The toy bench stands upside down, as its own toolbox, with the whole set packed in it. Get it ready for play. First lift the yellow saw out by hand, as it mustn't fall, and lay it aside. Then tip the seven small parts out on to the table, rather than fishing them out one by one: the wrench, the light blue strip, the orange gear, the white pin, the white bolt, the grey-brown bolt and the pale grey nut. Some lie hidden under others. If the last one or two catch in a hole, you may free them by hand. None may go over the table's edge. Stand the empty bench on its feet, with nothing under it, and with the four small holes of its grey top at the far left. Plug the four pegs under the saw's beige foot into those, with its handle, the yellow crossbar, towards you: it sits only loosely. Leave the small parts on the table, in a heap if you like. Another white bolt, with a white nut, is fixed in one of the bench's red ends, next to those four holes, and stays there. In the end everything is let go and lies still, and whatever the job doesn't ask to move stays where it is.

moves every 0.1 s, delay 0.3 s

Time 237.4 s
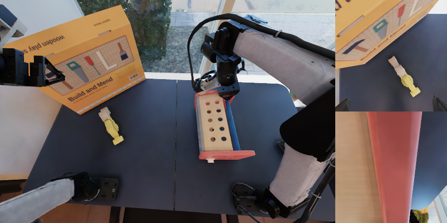C564 R560606319535594497505501600015 L421561304503587548600500494092

R500499500500499500487
R501499499500499500487
hold
hold
hold
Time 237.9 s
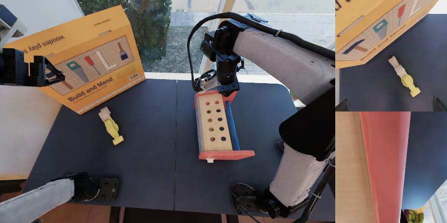C564 R560606319535594498503501600014 L421561304503587548600500494092

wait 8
R502497498499500502490
R504495497499500503490
R510490496499502508490
R515485494499503512490
R523483494500506519490
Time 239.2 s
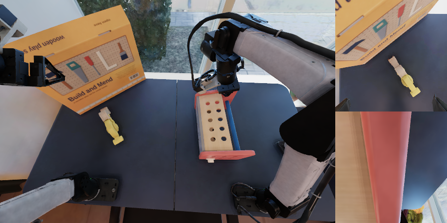C564 R560606319535594498502501600014 L421561304503587548600500494092

R525482493501507524490
R521482493502506527490
R516484493503505528490
R510486493503503529490
R506488493504502529490
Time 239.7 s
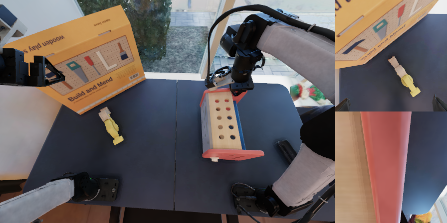C564 R572605319521598496510502599014 L421561304503587548600500494092

R504489494504501529490
R502488495505501529490
R501489496505501530490
R500490496505501530490
R499490496505501530490
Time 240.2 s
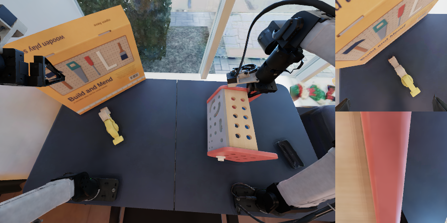C564 R583605317493600497514504599014 L421561304503587548600500494092

R499489496505501530490
R498484497505502531490
R497478499505502531490
R493474501505505531490
R489471507506507531490
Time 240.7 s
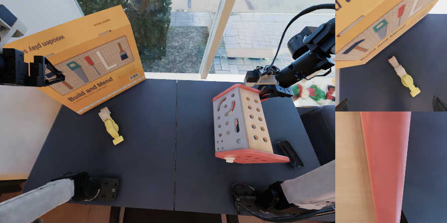C564 R591606314472596500512503599014 L421561304503587548600500494092

R482472514508513530490
R476474514508518531490
R468478515508523531490
R462479512506526532490
R457474512506528533490
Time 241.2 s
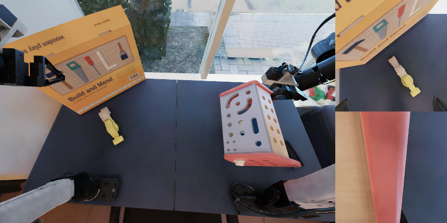C564 R592603313451587506514501599014 L421561304503587548600500494092

R453472512506529535490
R450474510505529536490
R446475506504527537490
R446477504503525536490
R450481500502524534490
